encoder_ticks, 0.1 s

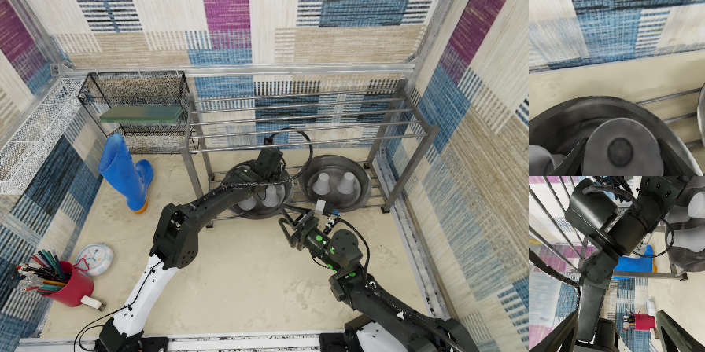R joints 23 57 15 46 -22 89, 279 -117 231, 70 71 4, 5 1 -100, 77. L joints -42 145 133 -26 -25 -20, 546 -83 126, 80 -15 -58, -17 -98 1, 61. Camera -111 -64 885, 63 0 -78, -2 -100 -1
2309,2701,2214,2577,1797,3062,77,1574,3701,3557,1750,1761,1825,61

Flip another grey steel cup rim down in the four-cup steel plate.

2277,2705,2206,2555,1730,3051,64,1569,3664,3564,1727,1753,1821,54
